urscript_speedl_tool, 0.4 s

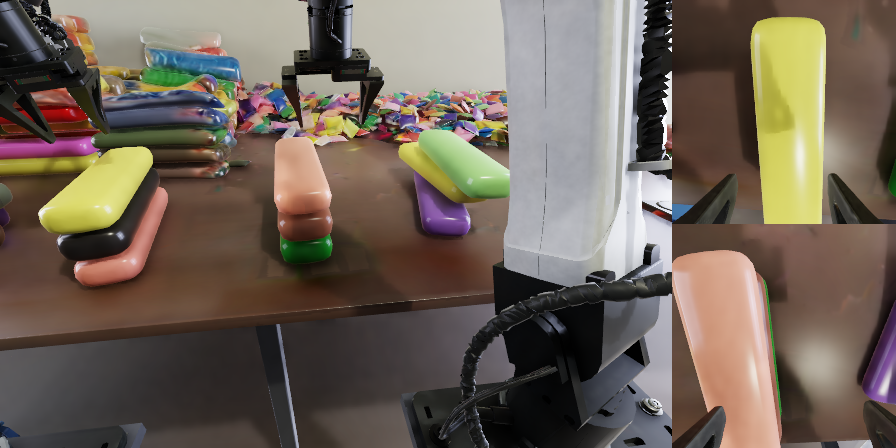R -8 89 485, -1 98 21, 99 -2 11, 93. L -360 88 415, 2 96 27, 95 -11 29, 64. Camera 265, -1 51 86, 100 1 0

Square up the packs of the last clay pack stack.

speedl(in_tool([0.004, 0.115, 0.001, -0.01, -0.09, 0.05]), a=5) # right
rq_move(0) # right
speedl(in_tool([0.000, -0.026, 0.001, -0.20, 0.06, 0.01]), a=5) # left
rq_move(139) # left
